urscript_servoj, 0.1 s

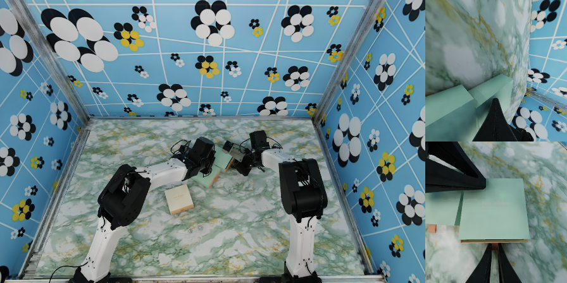R joints 10 122 79 -20 -28 -44, 459 -148 20, 30 54 -79, 87 -49 0, 10. L joints -38 132 94 -5 -9 -96, 485 -51 47, 65 -33 -68, 59 -34 73, 0. Camera -86 -48 905, 61 -1 -80, 0 -100 1
servoj([0.1744, 2.1360, 1.3793, -0.3480, -0.4969, -0.7755]) # right
rq_move(228) # right
servoj([-0.6705, 2.3020, 1.6393, -0.0822, -0.1514, -1.6721]) # left
rq_move(255) # left

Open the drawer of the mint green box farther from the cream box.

servoj([0.1309, 2.0881, 1.3176, -0.3799, -0.5091, -0.8199]) # right
rq_move(244) # right
servoj([-0.6681, 2.3093, 1.6488, -0.1121, -0.1424, -1.6654]) # left
